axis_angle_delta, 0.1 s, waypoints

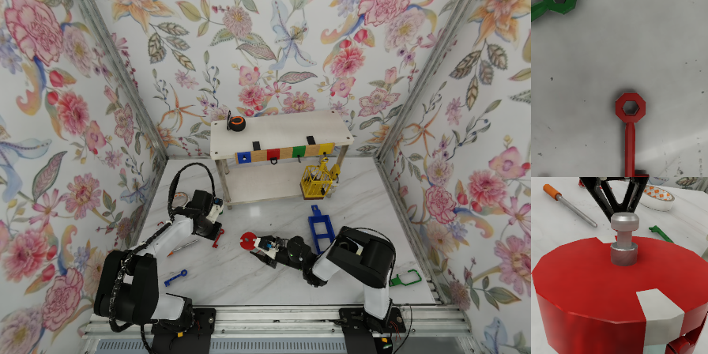R 228 74 71, 41 88 -24, 90 -36 23, 51. L 289 242 66, 28 -10 -95, -36 -93 -1, 38. Camera -110 31 878, 64 1 -77, 0 -100 -1

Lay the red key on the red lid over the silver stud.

right position: 0.0 0.0 0.0; rotation: 0.28 -0.11 0.95 0.6; gripper: 1.1
left position: -0.5 -0.1 -3.3; rotation: 0.11 0.99 0.05 3.1; gripper: 3.7
